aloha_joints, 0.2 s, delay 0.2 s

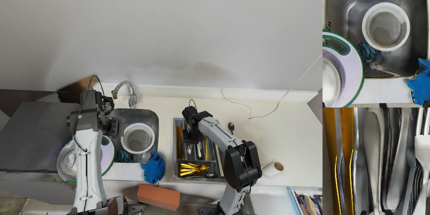R joints 22 108 84 -63 1 20, 334 -95 81, 6 1 -100, 4 -100 -1, 18. L joints 13 78 98 -85 6 12, 274 277 293, 43 -1 -90, 0 -100 1, 92. Camera -69 72 877, 63 0 -78, 3 -100 3
[0.232, 1.358, 1.708, -1.486, 0.110, 0.211, 1.00, 0.387, 1.877, 1.459, -1.101, 0.011, 0.346, 0.20]

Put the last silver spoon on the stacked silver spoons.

[0.232, 1.358, 1.708, -1.486, 0.110, 0.211, 1.00, 0.330, 1.918, 1.686, -1.287, 0.001, 0.448, 0.19]
